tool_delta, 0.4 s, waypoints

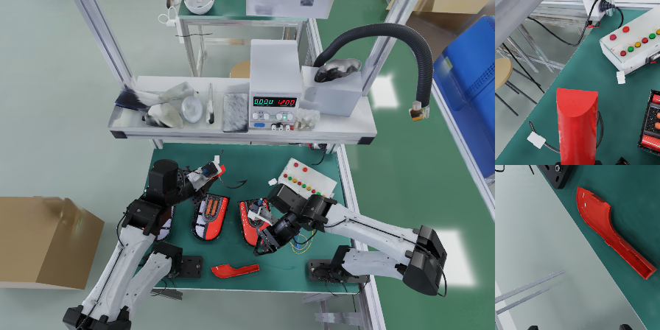R 47 811 179, -60 69 -39, 53 72 45, 50. L -101 711 372, 62 48 62, 53 33 -78, 19. Camera 971, 1 86 50, 100 -1 0

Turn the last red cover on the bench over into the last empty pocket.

R489516526469477450501 L433487458512451459494
